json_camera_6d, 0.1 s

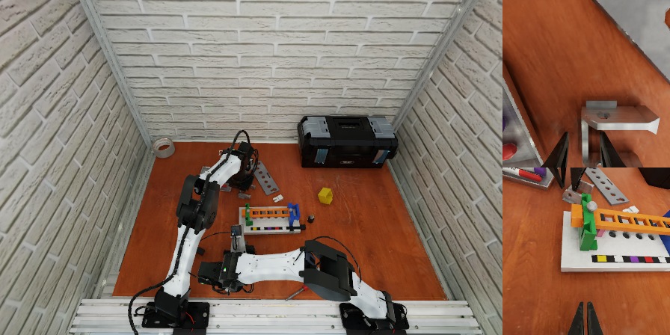R -21 267 856, 15 -28 95, 98 -10 -19, 3. L -43 89 1052, 5 50 87, 92 31 -23, 29. Camera 895, 1 -62 -78
{"right": {"position": [-0.021, 0.267, 0.856], "rotation": [-0.152, -0.954, -0.258, 0.976, -0.105, -0.189], "gripper": 0.003}, "left": {"position": [-0.043, 0.089, 1.052], "rotation": [0.380, -0.811, 0.444, 0.924, 0.307, -0.230], "gripper": 0.029}}

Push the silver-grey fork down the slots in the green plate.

{"right": {"position": [-0.021, 0.267, 0.856], "rotation": [-0.153, -0.954, -0.258, 0.976, -0.106, -0.188], "gripper": 0.002}, "left": {"position": [-0.043, 0.093, 1.053], "rotation": [0.382, -0.807, 0.451, 0.923, 0.308, -0.231], "gripper": 0.028}}
